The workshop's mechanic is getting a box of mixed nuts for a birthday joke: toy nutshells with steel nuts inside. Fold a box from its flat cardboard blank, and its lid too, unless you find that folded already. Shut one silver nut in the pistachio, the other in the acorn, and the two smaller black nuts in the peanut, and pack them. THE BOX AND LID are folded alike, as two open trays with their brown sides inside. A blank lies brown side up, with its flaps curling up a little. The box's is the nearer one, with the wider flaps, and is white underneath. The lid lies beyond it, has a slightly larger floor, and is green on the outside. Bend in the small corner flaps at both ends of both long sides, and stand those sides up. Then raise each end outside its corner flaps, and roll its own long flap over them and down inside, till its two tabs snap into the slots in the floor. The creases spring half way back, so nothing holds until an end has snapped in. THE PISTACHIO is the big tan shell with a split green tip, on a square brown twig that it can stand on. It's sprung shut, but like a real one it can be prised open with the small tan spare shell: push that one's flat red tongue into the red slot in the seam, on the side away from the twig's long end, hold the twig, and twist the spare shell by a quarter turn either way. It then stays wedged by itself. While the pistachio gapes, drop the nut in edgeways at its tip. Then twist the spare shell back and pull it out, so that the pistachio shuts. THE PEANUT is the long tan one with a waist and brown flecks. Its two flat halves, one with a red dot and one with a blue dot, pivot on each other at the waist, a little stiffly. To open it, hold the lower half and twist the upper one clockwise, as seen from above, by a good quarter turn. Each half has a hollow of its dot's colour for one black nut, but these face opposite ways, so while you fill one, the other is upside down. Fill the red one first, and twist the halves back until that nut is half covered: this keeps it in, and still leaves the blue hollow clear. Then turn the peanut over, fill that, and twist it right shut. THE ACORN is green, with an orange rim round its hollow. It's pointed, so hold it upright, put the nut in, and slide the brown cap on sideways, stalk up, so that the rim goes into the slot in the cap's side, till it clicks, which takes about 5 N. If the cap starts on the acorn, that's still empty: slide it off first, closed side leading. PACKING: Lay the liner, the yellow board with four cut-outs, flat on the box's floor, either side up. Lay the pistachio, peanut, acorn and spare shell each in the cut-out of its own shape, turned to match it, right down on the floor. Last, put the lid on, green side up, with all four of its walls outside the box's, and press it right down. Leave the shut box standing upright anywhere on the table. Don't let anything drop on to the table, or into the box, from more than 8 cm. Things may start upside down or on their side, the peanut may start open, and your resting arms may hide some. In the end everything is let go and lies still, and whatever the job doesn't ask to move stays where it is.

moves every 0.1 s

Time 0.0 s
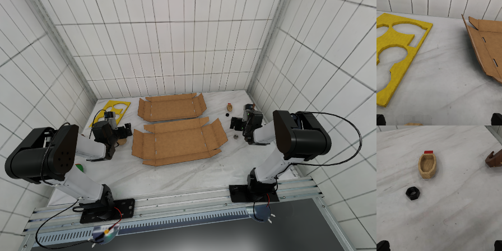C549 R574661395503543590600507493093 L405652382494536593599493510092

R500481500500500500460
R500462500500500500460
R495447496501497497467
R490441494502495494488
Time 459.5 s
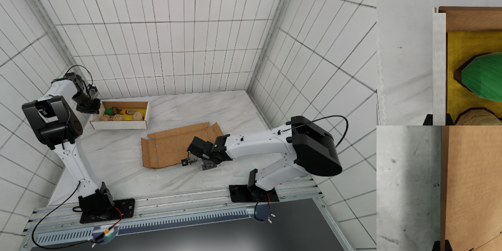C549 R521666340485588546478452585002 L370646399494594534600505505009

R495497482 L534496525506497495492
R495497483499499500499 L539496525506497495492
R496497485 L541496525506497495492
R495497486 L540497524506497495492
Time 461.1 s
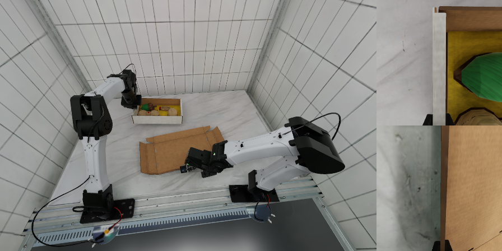C549 R520666333486587547479451585002 L419651415493594534600507504009

R494496494498497500499 L545499521506496494492
R494497495498497501499 L546500520506496494492
R494497497 L544499519507496494492
R495497499 L544500519507496494492
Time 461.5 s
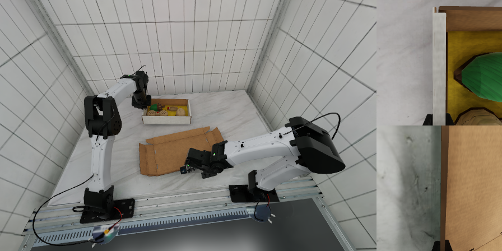C549 R520666332486588545478453585002 L431654417493594534600507504009

R495497499 L541499518507496494492
R495497499 L536500517506496494492
R495497499 L530501515505496495492
R495497499 L522504513504497495492
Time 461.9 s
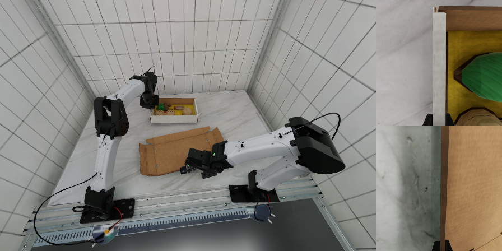C549 R520666332486588545478453585002 L441655420494593535600505505009

R495497499 L516506511504497496492
R496497500 L512509509504497496492
R496497500 L510508509504498496492
R496497501 L510511509504498496492
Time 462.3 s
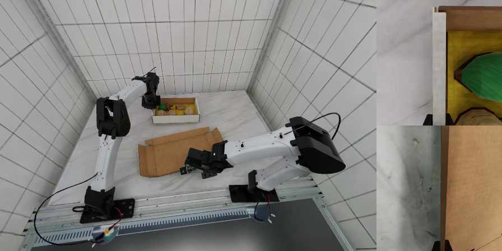C549 R520666331485589544477454586002 L442657420494593536600504506008

R496497502 L509512509504498496492
R496497502 L508513508503498497492
R496497503 L508513507503499497492
R496497503 L507511507503499498492
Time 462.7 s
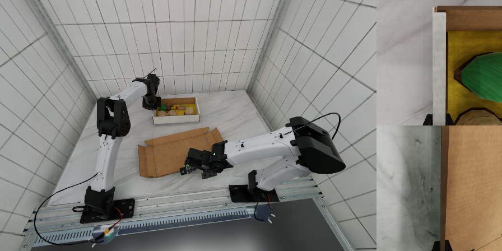C549 R520666331485589543477454586002 L443659421495593537600503506008

R497497503 L507511506503499498492
R496497503 L506507505502499498492
R497497503 L506507505
R497497503 L505506504
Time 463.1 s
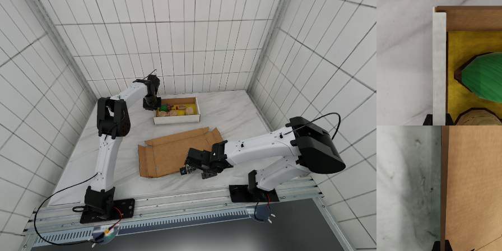C549 R520666331485589543476454586002 L443660421496593537600502506008

R497497503 L505506504
R496497503 L505505504
R497497503 L505505504
R497497503 L505505504
R497497503 L505506504
R497497503 L505506504
R497497503 L505505504
R497497503 L505505504
R497497503 L505505504
R497498503 L505505504
R497498503 L503503502502499499514
R497498502 L501500500502499499514
R497498502 L500500500502499499512
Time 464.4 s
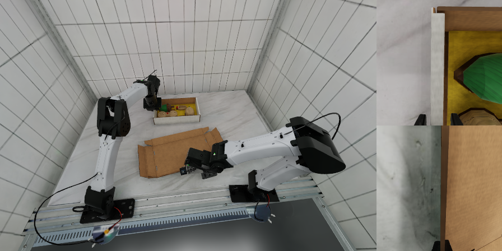C549 R520666331485589543476454586002 L444661421496593538600502507021

R497498502 L500497499
R497498502 L500485496
R497498502 L501475492
R498498502 L501467485501502499500
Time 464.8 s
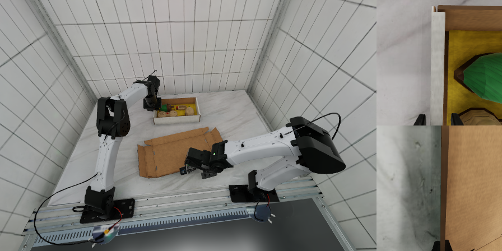C549 R520665331485589543476454586002 L444660421496592539600501507021

R498499502 L502461479500504500500
R498499502 L502464467498511501500
R499499502 L502470458497518502500
R499499502 L500479446495527503500
